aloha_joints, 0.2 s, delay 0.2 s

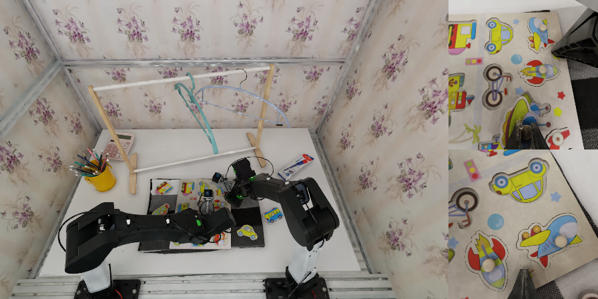R joints 26 104 56 -16 -19 -33, 332 -84 27, 24 47 -85, 90 -45 1, 0. L joints -69 104 64 -29 -34 -58, 230 -19 63, 63 -6 -77, -7 -100 3, 12. Camera -134 -65 875, 65 -1 -76, -1 -100 1
[-1.200, 1.814, 1.113, -0.502, -0.591, -1.020, 0.13, 0.450, 1.814, 0.972, -0.274, -0.328, -0.578, 0.00]

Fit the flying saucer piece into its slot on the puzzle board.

[-1.212, 1.950, 1.270, -0.634, -0.646, -1.189, 0.00, 0.451, 1.831, 0.970, -0.302, -0.314, -0.585, 0.00]
